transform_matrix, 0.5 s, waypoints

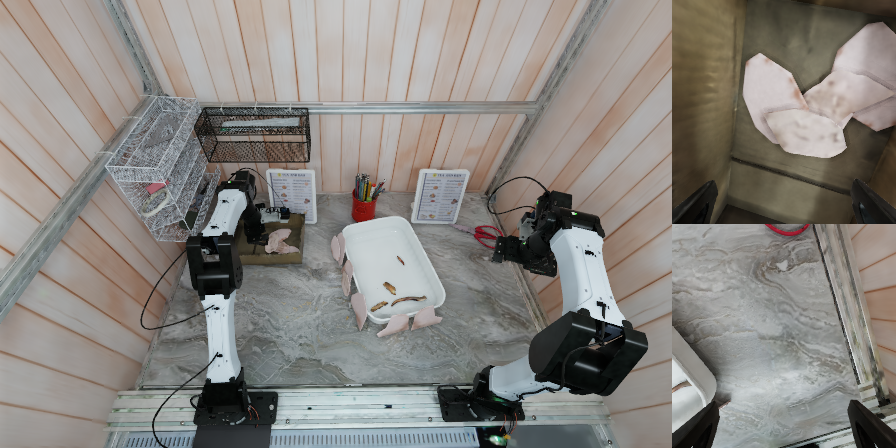R 294 -415 199, 24 -9 -97, -36 -93 0, 94. L 509 301 72, 18 -12 -98, -97 -18 -16, 93. Camera -110 52 879, 63 0 -78, -1 -100 -1
right matrix: 0.904 -0.355 0.236 0.294 -0.344 -0.935 -0.088 -0.415 0.252 -0.001 -0.968 0.199; gripper: 0.094
left matrix: 0.160 -0.970 0.183 0.509 -0.975 -0.184 -0.124 0.301 0.154 -0.159 -0.975 0.072; gripper: 0.093

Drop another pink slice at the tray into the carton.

right matrix: 0.904 -0.357 0.235 0.294 -0.345 -0.934 -0.089 -0.415 0.252 0.000 -0.968 0.199
left matrix: 0.163 -0.967 0.194 0.508 -0.975 -0.188 -0.118 0.301 0.151 -0.170 -0.974 0.081; gripper: 0.094
